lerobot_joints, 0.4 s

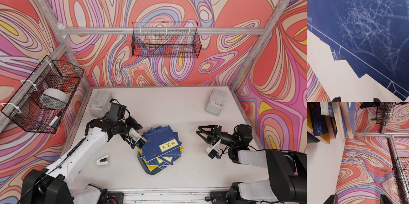R joints -6 85 17 59 -73 -99, 283 -176 158, 40 92 -5, 1 5 100, 45. L joints -19 77 56 -36 23 116, 297 140 152, 35 -53 -78, -51 59 -63, 34. Camera -51 66 798, 64 -1 -77, -1 -100 0
{"right_j1.pos": -6.4, "right_j2.pos": 84.9, "right_j3.pos": 17.0, "right_j4.pos": 58.9, "right_j5.pos": -72.9, "right_j6.pos": -99.3, "right_grip.pos": 48, "left_j1.pos": -18.5, "left_j2.pos": 77.1, "left_j3.pos": 55.9, "left_j4.pos": -36.4, "left_j5.pos": 22.9, "left_j6.pos": 115.8, "left_grip.pos": 37}

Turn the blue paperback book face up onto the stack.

{"right_j1.pos": -6.4, "right_j2.pos": 84.9, "right_j3.pos": 17.0, "right_j4.pos": 58.9, "right_j5.pos": -72.9, "right_j6.pos": -99.3, "right_grip.pos": 48, "left_j1.pos": -20.3, "left_j2.pos": 75.0, "left_j3.pos": 53.8, "left_j4.pos": -35.3, "left_j5.pos": 22.6, "left_j6.pos": 114.2, "left_grip.pos": 35}
